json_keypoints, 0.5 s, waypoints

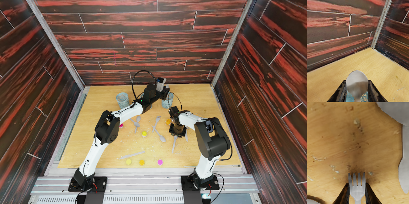R 280 -208 13, 1 0 -100, -31 -95 0, 24. L 543 -152 198, 72 -67 -17, -65 -74 16, 31. Camera -114 -63 881, 62 1 -78, -1 -100 -1
{"right": {"points": [278.4, -208.4, 133.1, 286.4, -187.1, 13.2, 272.6, -229.3, 13.0]}, "left": {"points": [456.2, -71.3, 218.8, 525.8, -171.0, 201.8, 559.4, -132.9, 193.8]}}

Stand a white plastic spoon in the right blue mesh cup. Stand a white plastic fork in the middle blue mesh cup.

{"right": {"points": [274.9, -209.3, 129.1, 279.9, -191.2, 8.9, 267.5, -228.9, 9.3]}, "left": {"points": [461.5, -72.6, 184.2, 535.7, -168.5, 167.9, 565.4, -132.6, 160.3]}}
